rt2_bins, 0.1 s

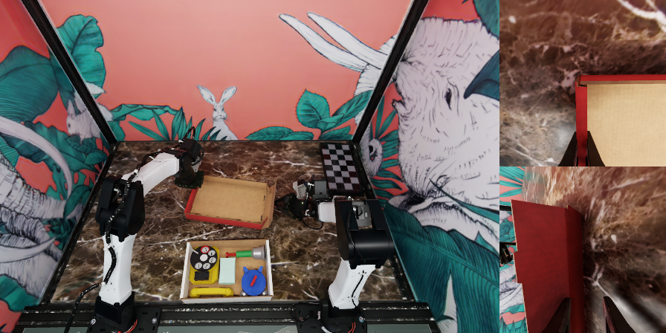R 372 -175 35, 42 69 -59, -13 -60 -79, 29. L 461 153 39, 24 -5 -97, -16 -99 1, 9. Camera -126 -58 870, 64 -1 -77, -1 -100 0

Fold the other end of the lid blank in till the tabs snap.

0 128 128 128 128 128 128 178 128 128 128 128 128 128 255
